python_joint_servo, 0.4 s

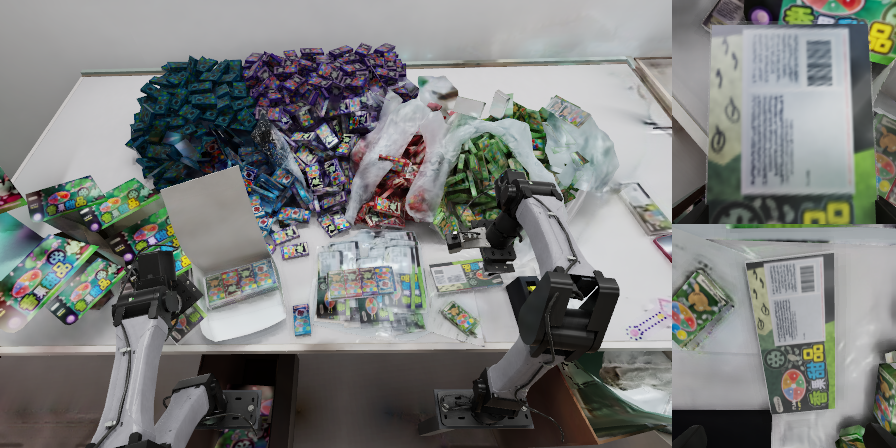R joints -8 101 89 -79 -4 -98, 318 -337 140, -1 8 -100, 100 2 -1, 92. L joints 12 55 47 -57 -16 -32, 201 408 143, 32 37 -87, 75 -66 0, 83. Camera -96 4 917, 56 2 -83, 0 -100 -3
right.servo_j([-0.131, 1.758, 1.553, -1.375, -0.063, -1.717])
right.gripper.move(0.092)
left.servo_j([0.210, 0.953, 0.821, -1.003, -0.281, -0.563])
left.gripper.move(0.083)

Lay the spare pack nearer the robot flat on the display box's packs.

left.servo_j([0.196, 0.861, 0.785, -0.971, 0.058, 0.089])
left.gripper.move(0.080)
